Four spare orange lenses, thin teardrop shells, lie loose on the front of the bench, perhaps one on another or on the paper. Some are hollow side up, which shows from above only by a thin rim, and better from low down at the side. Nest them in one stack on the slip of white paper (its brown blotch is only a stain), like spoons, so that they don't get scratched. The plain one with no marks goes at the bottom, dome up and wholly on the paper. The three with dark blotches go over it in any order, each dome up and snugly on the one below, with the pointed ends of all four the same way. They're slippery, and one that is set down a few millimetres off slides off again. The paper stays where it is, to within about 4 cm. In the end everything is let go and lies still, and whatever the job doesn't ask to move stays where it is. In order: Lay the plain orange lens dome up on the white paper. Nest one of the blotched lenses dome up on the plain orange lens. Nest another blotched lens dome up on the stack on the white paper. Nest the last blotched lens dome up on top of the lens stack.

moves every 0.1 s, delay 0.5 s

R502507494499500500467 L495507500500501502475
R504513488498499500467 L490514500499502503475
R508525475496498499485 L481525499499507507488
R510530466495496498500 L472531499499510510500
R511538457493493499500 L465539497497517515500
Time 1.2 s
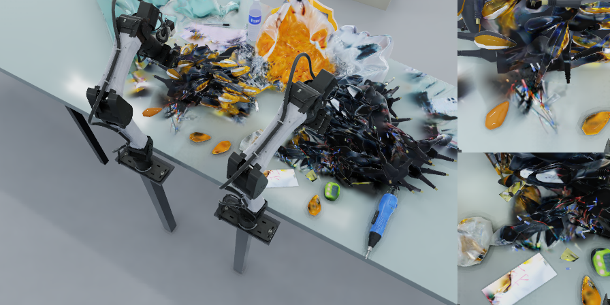C559 R563717408522588541587501450092 L444716476523588541587500451092

R512544454492489499500 L461544497495522518500
R513549452492487501500 L460546498493527518500
R512549453493484502500 L460546499492530518500
R512547455496483502500 L461548500489531515500
R512546458498483502500 L461550499487532513500
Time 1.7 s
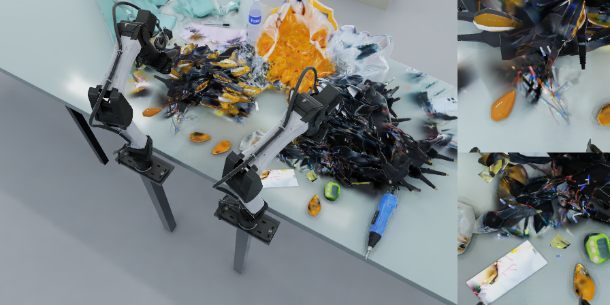C559 R567729396522592533585499448060 L436730476516593532584504446067

R511545463500484502500 L464548499488529510500
R510544467501484502500 L467545499489528507500
R508541474502486502500 L474541499491523504500
R507538480503488501500 L479539500493520502500
R505535491503490501500 L489535500495514501500
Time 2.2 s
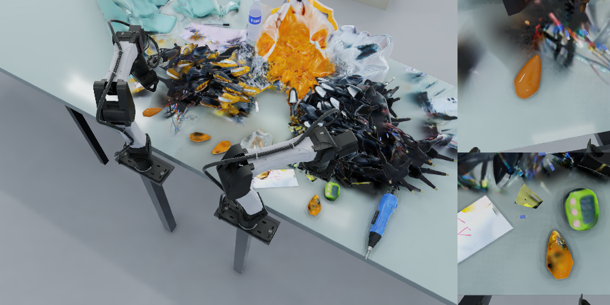C559 R574751374515596524588498453060 L420751474504599513563508423067

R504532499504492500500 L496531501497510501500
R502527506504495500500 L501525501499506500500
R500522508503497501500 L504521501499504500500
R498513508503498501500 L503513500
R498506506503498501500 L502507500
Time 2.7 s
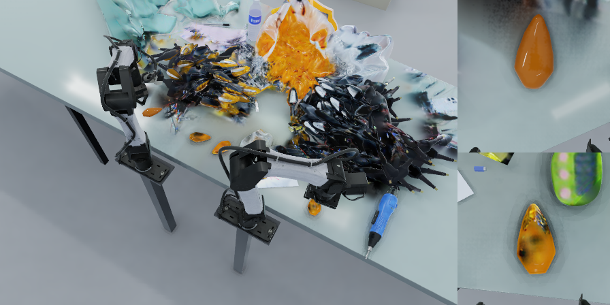C559 R579769361509597524593500463060 L410769474500600500542500409067

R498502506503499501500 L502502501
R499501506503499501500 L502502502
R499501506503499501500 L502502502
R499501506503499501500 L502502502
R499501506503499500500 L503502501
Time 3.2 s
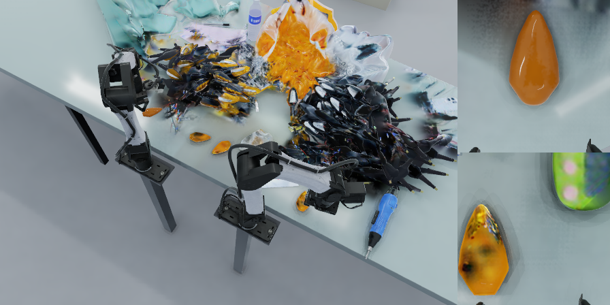C559 R580777362509597525594500466060 L410777473500600498540499408067

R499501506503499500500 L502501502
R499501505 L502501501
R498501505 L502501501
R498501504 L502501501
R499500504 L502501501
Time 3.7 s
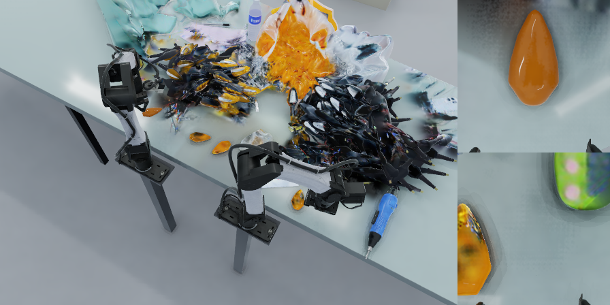C559 R580777362508596525594501466060 L410777474500600499539499408067

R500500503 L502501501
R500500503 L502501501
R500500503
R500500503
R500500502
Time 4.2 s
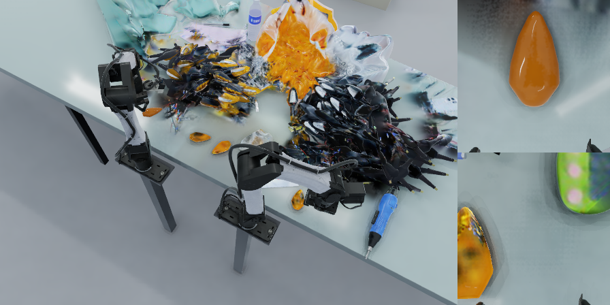C559 R579777362508596526594501466060 L410777474500600499539499408067

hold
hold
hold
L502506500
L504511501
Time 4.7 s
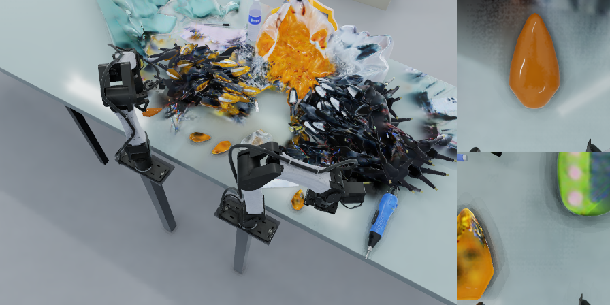C559 R579777363508596527594501466060 L410777474500600499538499407067

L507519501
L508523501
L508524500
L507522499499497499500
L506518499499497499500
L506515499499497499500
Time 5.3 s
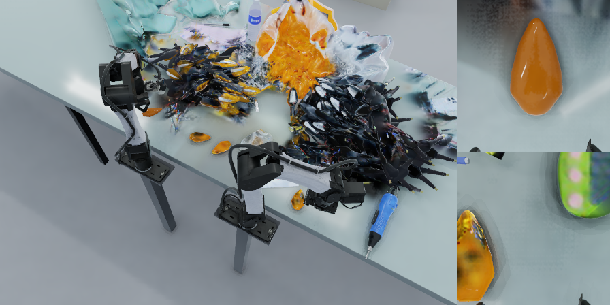C559 R579777363508596527594501466060 L411780475499600500536500407067

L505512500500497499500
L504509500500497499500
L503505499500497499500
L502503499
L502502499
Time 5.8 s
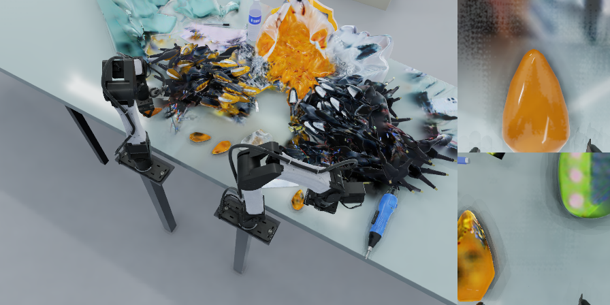C559 R579777363508596527594502466060 L414790475499600499535499406067

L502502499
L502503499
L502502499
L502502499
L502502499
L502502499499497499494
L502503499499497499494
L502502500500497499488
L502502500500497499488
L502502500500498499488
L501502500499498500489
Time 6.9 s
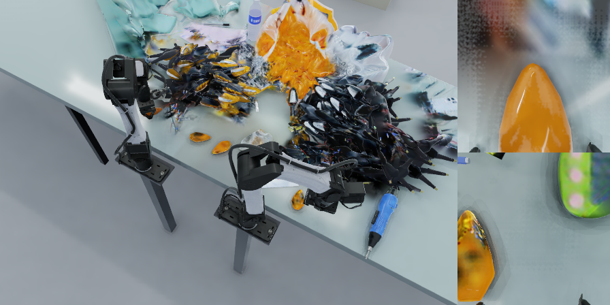C559 R579777363508596527594502466060 L414791475499600499535500406065

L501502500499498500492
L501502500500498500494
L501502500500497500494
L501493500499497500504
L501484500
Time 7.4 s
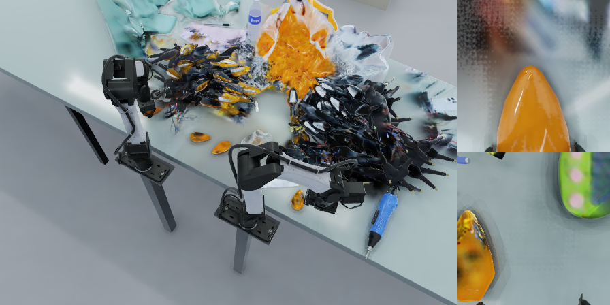C559 R579777363508596527594502467060 L415791475500600499536500407048

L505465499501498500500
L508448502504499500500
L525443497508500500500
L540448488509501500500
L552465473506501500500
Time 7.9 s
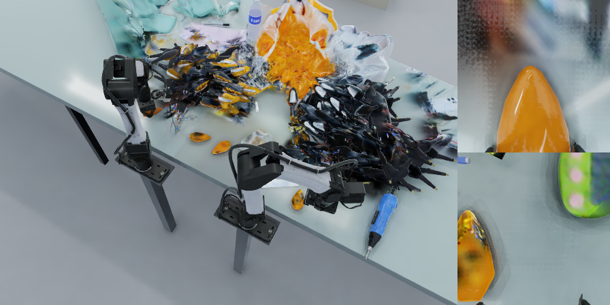C559 R579777363508596527594502467060 L415791474500600497536497407048

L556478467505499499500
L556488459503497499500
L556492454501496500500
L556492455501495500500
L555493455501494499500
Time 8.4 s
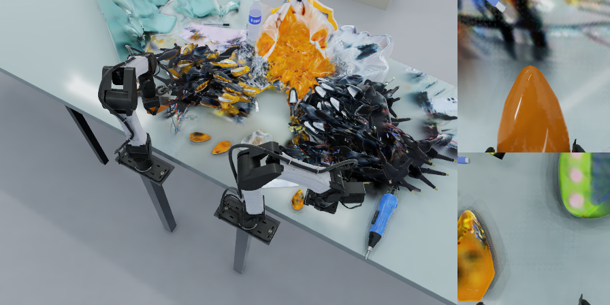C559 R579777363508596527594501467060 L428775466499600497527497404048

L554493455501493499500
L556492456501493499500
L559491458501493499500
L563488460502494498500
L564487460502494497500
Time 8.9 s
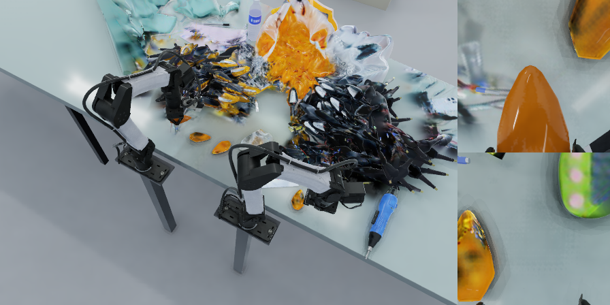C559 R579777363508596527594501467060 L454772447499600499515499401048

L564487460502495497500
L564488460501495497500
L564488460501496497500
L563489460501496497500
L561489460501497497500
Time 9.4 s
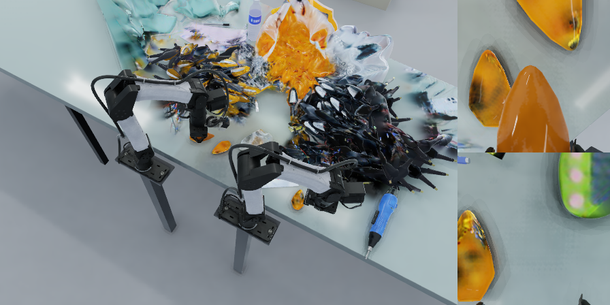C559 R579777363508596527594501467060 L478772427497600500507500400048

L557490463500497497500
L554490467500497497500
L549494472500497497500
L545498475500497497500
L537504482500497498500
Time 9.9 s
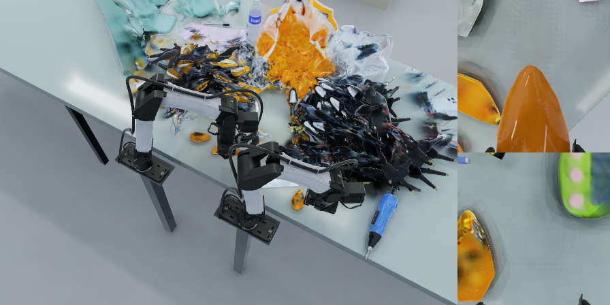C559 R579777363508596527594501467059 L504771408497600501503501400048

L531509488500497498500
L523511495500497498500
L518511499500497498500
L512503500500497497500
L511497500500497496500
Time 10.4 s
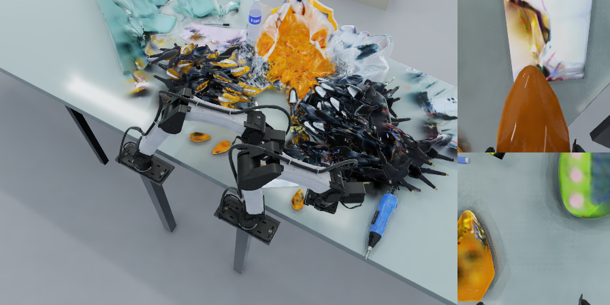C559 R579777363508596527594501467059 L523773396497600502501502400048

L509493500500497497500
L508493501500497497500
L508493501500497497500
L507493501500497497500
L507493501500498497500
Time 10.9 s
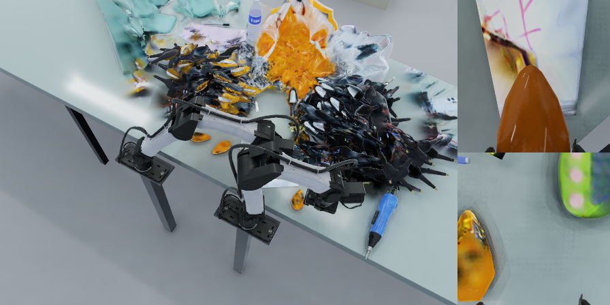C559 R579777363508596527594501467059 L527779394496600502501502400048

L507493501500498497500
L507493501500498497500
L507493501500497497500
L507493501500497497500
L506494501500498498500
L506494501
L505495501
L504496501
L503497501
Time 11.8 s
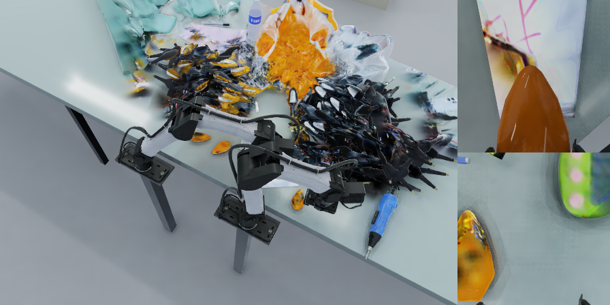C559 R579777363508596527594501467059 L528778394497600502502502400048

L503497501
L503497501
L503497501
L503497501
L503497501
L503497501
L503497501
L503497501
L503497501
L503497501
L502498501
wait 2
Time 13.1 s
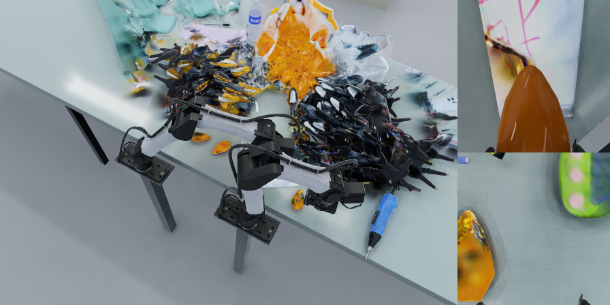C559 R579777363508596527594501467059 L529778394498600502502502400048

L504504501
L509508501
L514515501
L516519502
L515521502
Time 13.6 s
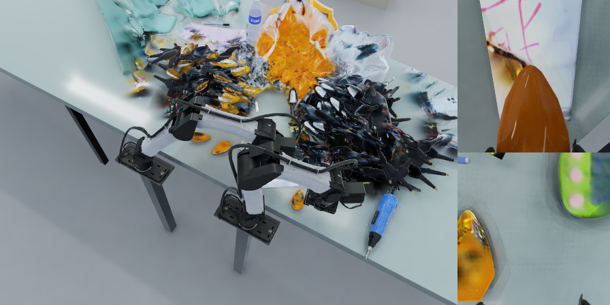C559 R579777363508596527594501467059 L530777394499600502503502400048

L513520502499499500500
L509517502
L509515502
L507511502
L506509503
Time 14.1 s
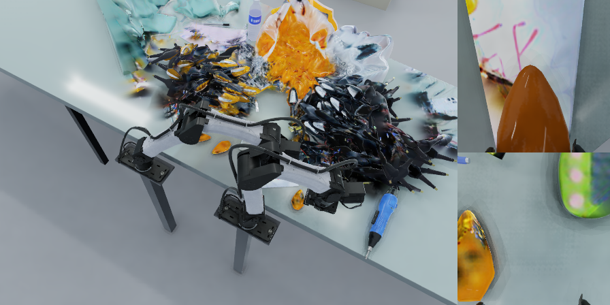C559 R579777363508596527594501467059 L535783393498600502503502400048

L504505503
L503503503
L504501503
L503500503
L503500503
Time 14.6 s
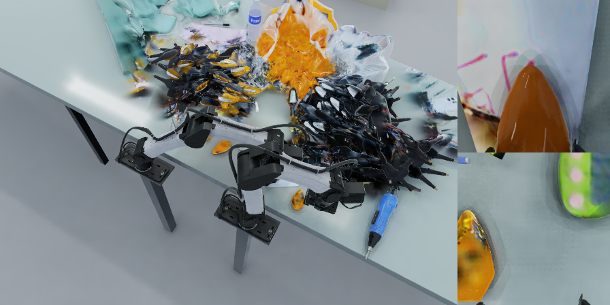C559 R579777363508596527594501467059 L537789393497600502503502400048

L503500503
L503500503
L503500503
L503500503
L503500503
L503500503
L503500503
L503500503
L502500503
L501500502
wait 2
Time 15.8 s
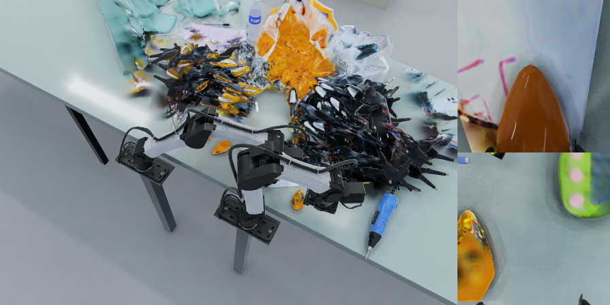C559 R579777363508596527594501467059 L537790393498600501503501400048

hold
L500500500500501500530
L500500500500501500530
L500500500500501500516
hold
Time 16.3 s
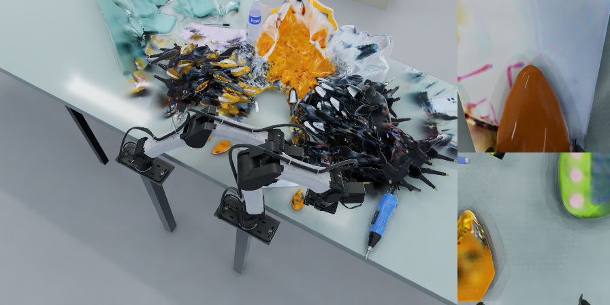C559 R579777363508596527594501467059 L538790394498600501504501400048

hold
hold
R496500502 L501495500
R493499503 L503490500
R487499505501500501500 L502480500
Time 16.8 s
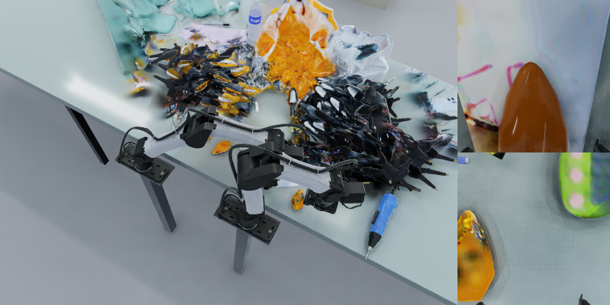C559 R579777363508596527594501467059 L538790394498600501504501400077

R484496506 L500474500
R481495508501501500500 L497467500
R479495509502501501500 L494461501
R479497509502502502500 L474463503
R481498508502502501500 L456464506
R483498508 L437465508
R484498508 L434463508500500497500
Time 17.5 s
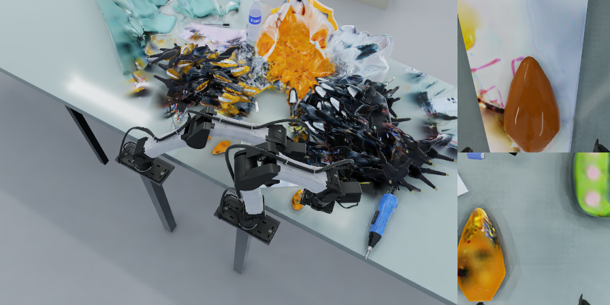C559 R575778364508596527595502468059 L539781394499600501503501400077

R489500508 L436470508
R492503507 L438479508
R494502505 L444486507
R497500504 L448488507
R500497503 L455489506
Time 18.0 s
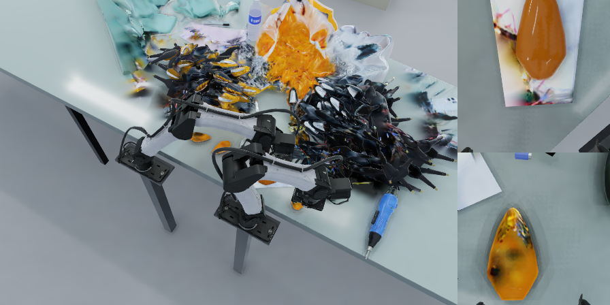C559 R568777367507596528595503467059 L522770396498600501503501400077

R500497503 L459490505
R500497503 L466492504
R500497503 L471494504
R500497503 L479496503
R500497503 L485498502
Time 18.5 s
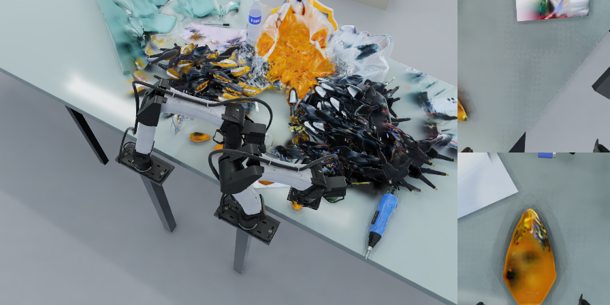C559 R566779368505596528594505467059 L501764398498600501504501400077

R500498502 L489499502
L489500502
L489500502
L489500502
L489499502
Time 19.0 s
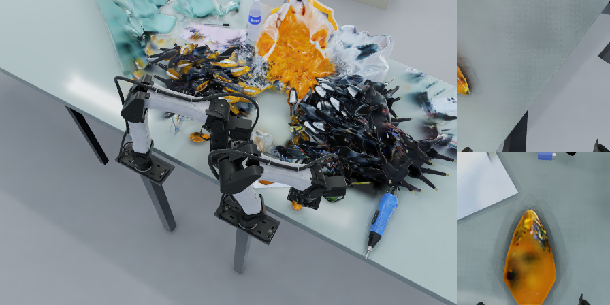C559 R566778368506596528594504467059 L494761399500600500504500400077

L490499502
L490499502
L490499501
L490499502
L490499502
L490499502
L490499502
L490499502
L492499501
L494499501
L496500500
L497501500
L497501500
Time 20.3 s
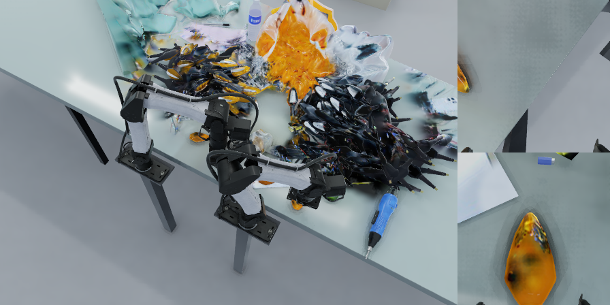C559 R566778368506596529594504466059 L493761399499600500504500400077

L497501500
L497501500
L498500500
L497500500
L498500500
R501507503
R501514507
R500522510499500501500
R499527510498501502500
R499526508497501502500
R498523505496502502500
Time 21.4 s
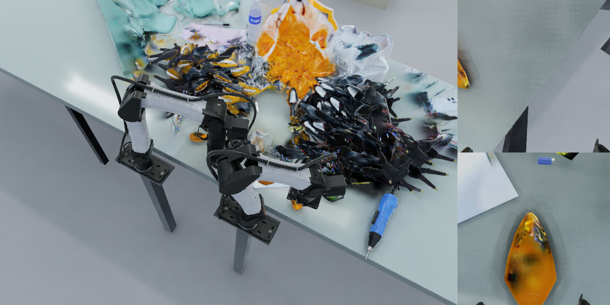C559 R566778369507595529594503466059 L492761399499600500504500400077

R499518502496502502500
R498515500497503503500
R499510498497502502500
R499507497497502502500
R499505496497501502500
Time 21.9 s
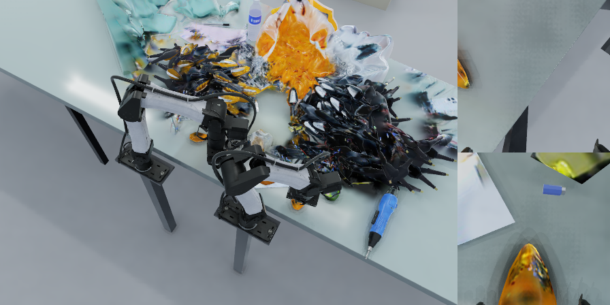C559 R568787374510595530595500469059 L492761399499600500504500400077

R499504496497501502500
R500504496497501501500
R500504496
R500504496
R499504496
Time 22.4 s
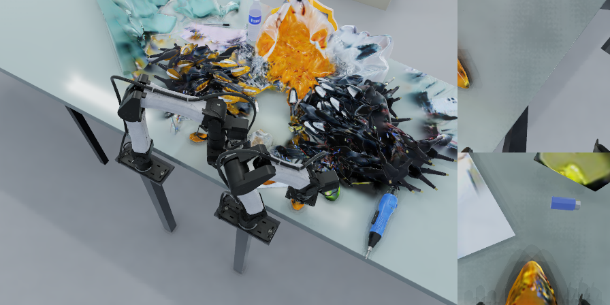C559 R567790375509595529595501468059 L492761399499600500504500400077

R499503496
R499503496
R500503496
R500503496
R500503496
R500503496
R500503496
R500503497
R500502498
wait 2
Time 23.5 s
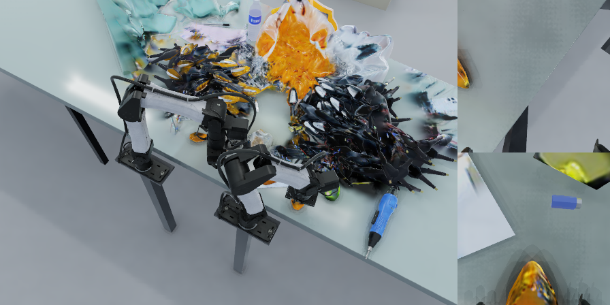C559 R567790375509595528594501467059 L492761399499600500504500400077

hold
R500500500500500501494
R500500500500500500494
R501499500500500500488
R501499500500500500488
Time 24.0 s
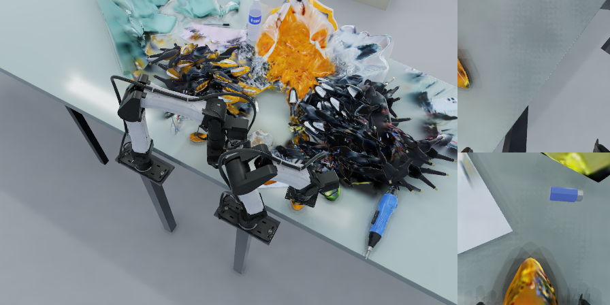C559 R567791374508596527594501467059 L492761399499600500504500400077

R501499500501500500488
R501499500501500500492
R501499500501500500494
R501499500501500500494
R501489501501500500504 L498496503496493495507
R500480501 L496492507492486491507
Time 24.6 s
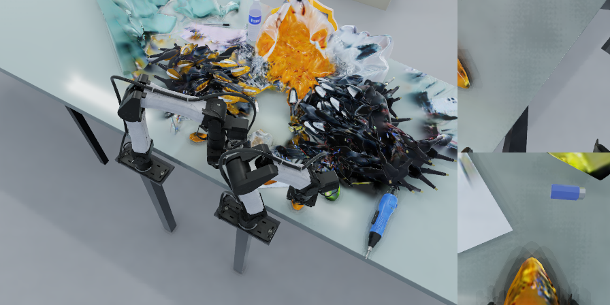C559 R567791374508596526594501467045 L492761400499600500504500400077

R501460505506503497500 L495486510484474484500
R505442510511507492500 L495484511477466480500
R496435522520513492500 L494485508472463480500
R486436530527517494500 L494485504469464480500
R475446537531517500500 L495487501467468481500
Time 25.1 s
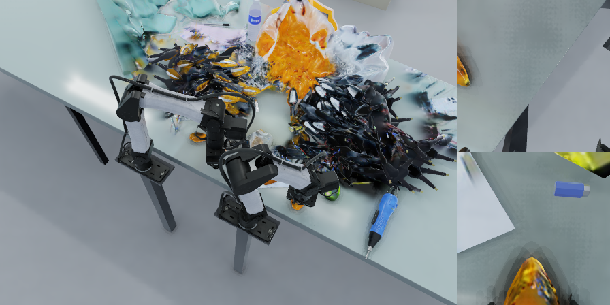C559 R565791374504597525594505467045 L490760401503600499507499400083

R470453541534516505500 L495487500466470480500
R465462542535512512500 L496487499466474480500
R459469540535509519500 L496486498466477480500
R457473538534505525500 L497486498467481480500
R457473538533502528500 L496486498467484480500
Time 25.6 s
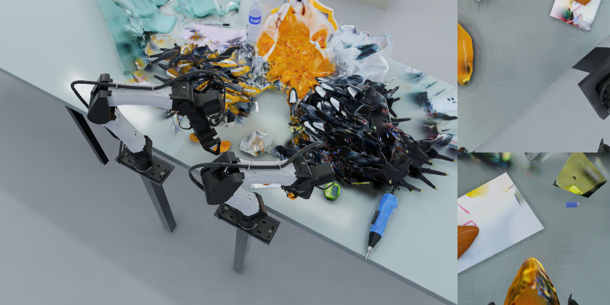C559 R560770380516589543589506455045 L488754409541589482544463418083

R458471537531499531500 L495486498469488480500
R457469535529496533500 L494485498470491480500
R456470533525492537500 L494484499472494481500
R454470531522489540500 L494485499473497482500
R452471530517485543500 L493485500475501483500
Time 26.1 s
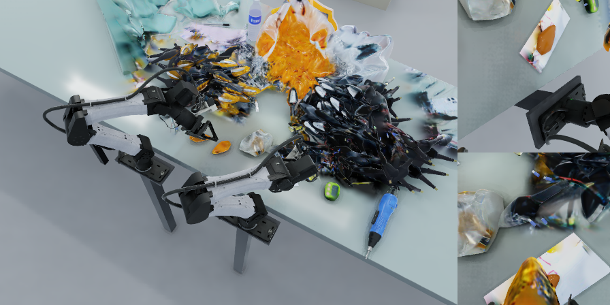C559 R547757395511566575581538455045 L486748414576561477546424454083

R451472528512482545500 L492486500476503484500
R449473527505478546500 L491485501479506486500
R449476526498476548500 L490485501481508488500
R450478526491475545500 L492485504483509492500
R451481525485474543500 L494488506484509497500
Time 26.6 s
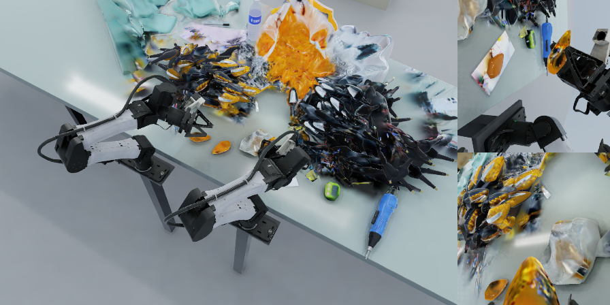C559 R532745411482535592565575485045 L485741419594526479522404480083

R455485524482477535500 L503493505485508501500
R460488523481480529500 L510497503489507503500
R467490521486488519500 L514499501492505503500
R472488520493493512500 L515495500496504501500
R481497515497499506500 L511490501
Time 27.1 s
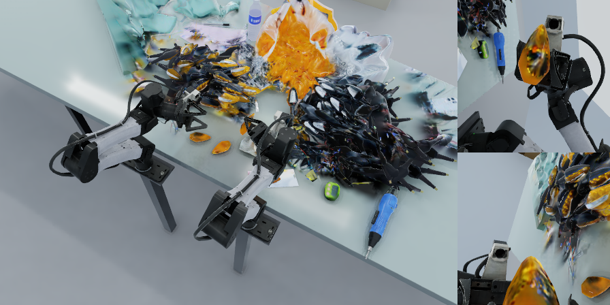C559 R512731425441506580527595513045 L482732424597501475498401490083

R489504514499502503500 L507490504
R497502510500504501500 L505488504
R500502506499503501500 L504488503
R501500503 L504488502
R501500502 L504488502
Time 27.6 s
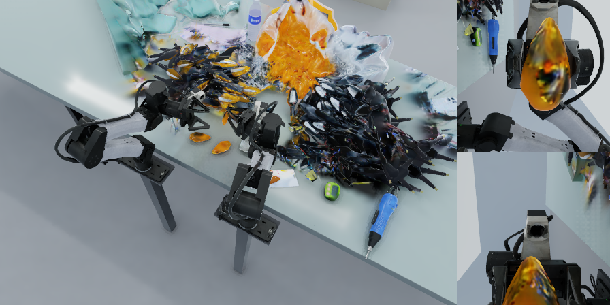C559 R496732431423501564501600498045 L486735425595501470502400501083

L504488502
L504488502
L504488502
L504488502
L503491501
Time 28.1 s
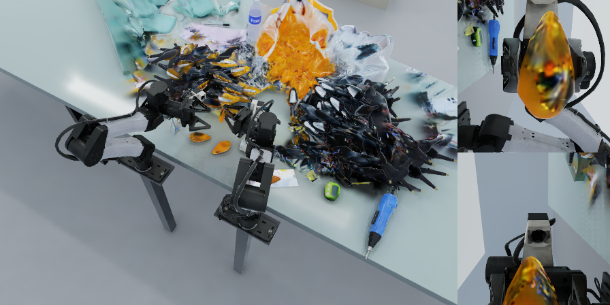C559 R496733433424501565499600498045 L486735425596501471502400502083

L503493501
L502493501
L502493501
L502493501
L502493501
L502493501
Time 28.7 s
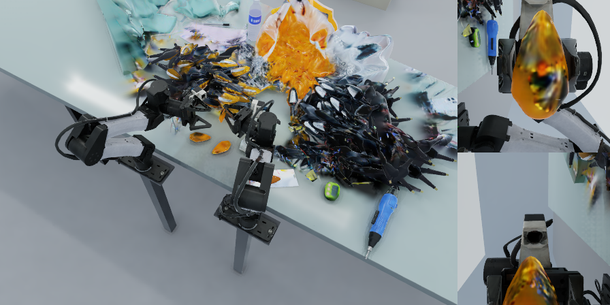C559 R496733434425501566499600498045 L486734425595501470501400501083

L502493501
L502493501
L502494501
L501496501
hold
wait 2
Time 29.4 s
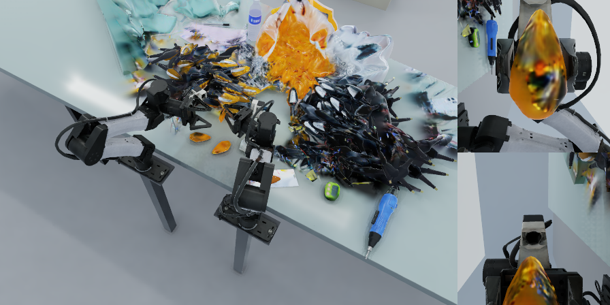C559 R496733434425501566499600498045 L487733425595500470501400501084

L506500500
L512500501500499501500
L517502502
L520502504501496502500
L520502505502496502500
L518502506503495501500
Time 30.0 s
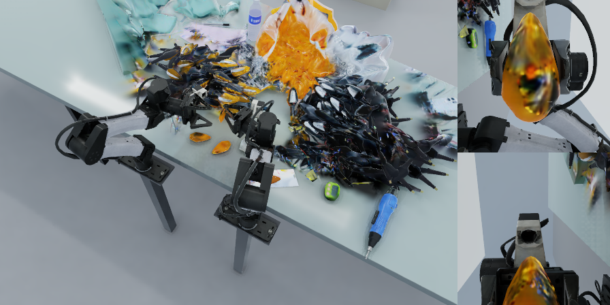C559 R496733434425501566499600498045 L487732425595500469500400500084

L514502506503495501500
L510502505503496501500
L506500504503497500500
L503501503
L502502502
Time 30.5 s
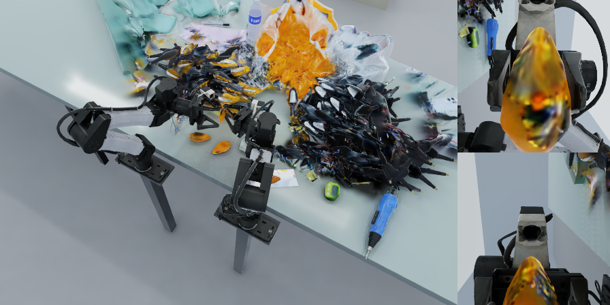C559 R496733434425501566499600498045 L495733425595503469504400502084

L501502502
L501502501
hold
hold
L500501501502500500494
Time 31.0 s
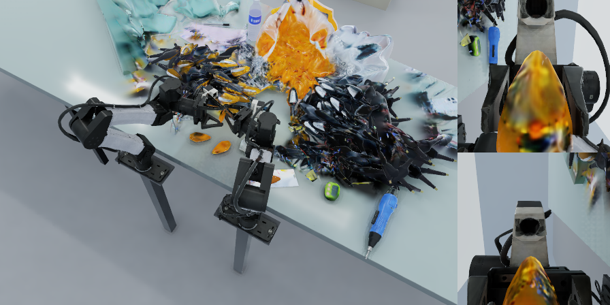C559 R496733434425501566499600498045 L497733426596504472504400501084

L500501500501500500494
L500501500501500500488
L500501500501500500488
L500501500501500500488
L500501500501500500488
L500501500501500500488
